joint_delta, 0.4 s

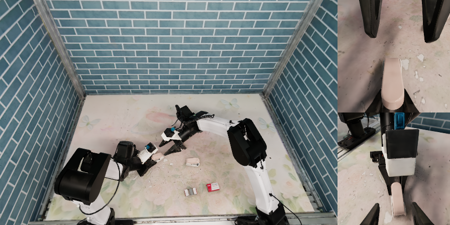R joints 33 132 98 -42 -63 -76, 308 80 81, -41 80 -43, 89 46 1, 45. L joints -14 95 22 26 35 30, 284 134 16, 41 -69 -59, -85 -52 3, 27. Camera -142 87 880, 64 -3 -77, -3 -100 2

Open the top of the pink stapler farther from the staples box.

R513522505535499521501 L502532510528530521494
